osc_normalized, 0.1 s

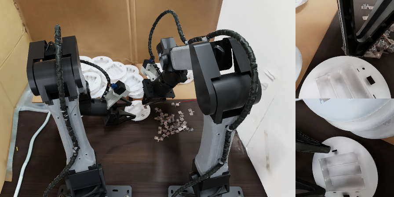R 302 15 62, 9 50 -86, 38 -81 -44, 10. L 294 69 27, 25 -87 -42, -96 -28 -1, 55. Camera -255 -8 719, 66 2 -75, 1 -100 -1

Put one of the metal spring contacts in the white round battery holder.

[-0.003, 0.016, -0.050, -0.003, 0.008, -0.003, 0.89, -0.001, -0.002, 0.000, -0.004, -0.002, -0.001, -0.17]
